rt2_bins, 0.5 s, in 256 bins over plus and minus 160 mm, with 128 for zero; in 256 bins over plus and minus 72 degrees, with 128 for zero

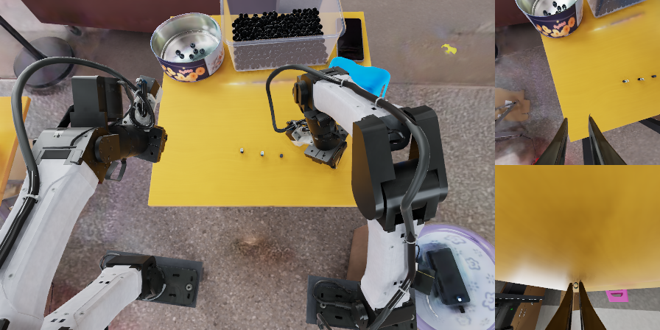R 321 -160 17, -24 -38 -90, 87 -50 -2, 7. L 292 238 151, 49 -9 -87, -18 -98 0, 26. Camera 55 -5 713, 32 8 -94, 12 -99 -4

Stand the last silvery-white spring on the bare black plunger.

0 120 154 153 174 102 105 249 128 128 128 128 128 128 184
